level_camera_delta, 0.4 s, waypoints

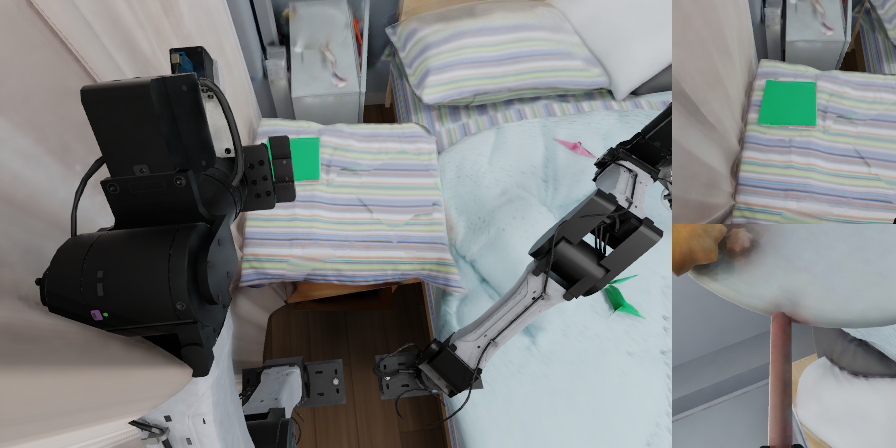R 717 587 402, 95 22 21, -27 93 25, 11. L -124 340 229, -7 65 76, 100 0 9, 95. Camera 1008, -1 92 39, 100 2 0

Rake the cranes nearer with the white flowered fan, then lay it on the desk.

R450529643501463494489 L500500500501500500500
